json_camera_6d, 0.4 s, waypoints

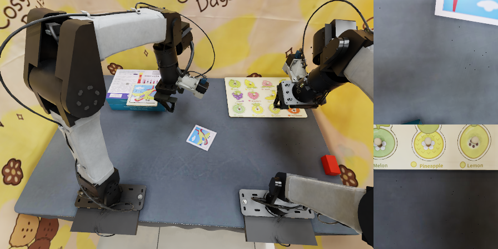R 291 -60 510, 1 23 97, 100 -2 -1, 46. L -37 -84 583, 11 62 78, -33 76 -56, 91. Camera 558, -1 -54 -84
{"right": {"position": [0.291, -0.060, 0.510], "rotation": [-0.017, -0.972, 0.233, 1.000, -0.020, -0.008], "gripper": 0.046}, "left": {"position": [-0.037, -0.084, 0.583], "rotation": [0.940, 0.192, -0.283, -0.325, 0.762, -0.561], "gripper": 0.091}}

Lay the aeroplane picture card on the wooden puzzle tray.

{"right": {"position": [0.291, -0.060, 0.510], "rotation": [-0.017, -0.972, 0.233, 1.000, -0.020, -0.008], "gripper": 0.046}, "left": {"position": [0.029, -0.028, 0.552], "rotation": [0.889, 0.200, -0.412, -0.404, 0.766, -0.499], "gripper": 0.092}}
